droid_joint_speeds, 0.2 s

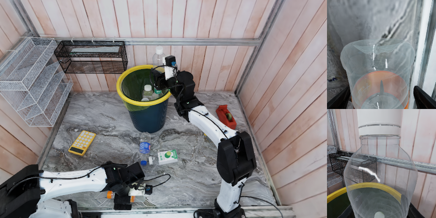R joints 25 104 87 23 -7 1, 515 -51 388, 85 51 11, 52 -86 0, 54. L joints -64 83 42 -45 3 29, 93 90 27, -1 -11 -99, -100 4 0, 90. Camera -119 -50 874, 64 -2 -77, -2 -100 1

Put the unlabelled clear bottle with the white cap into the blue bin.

[0.01, 0.00, -0.08, -0.02, 0.00, 0.00, 0.00, 0.00, -0.03, -0.03, 0.02, 0.00, 0.00, 0.45]
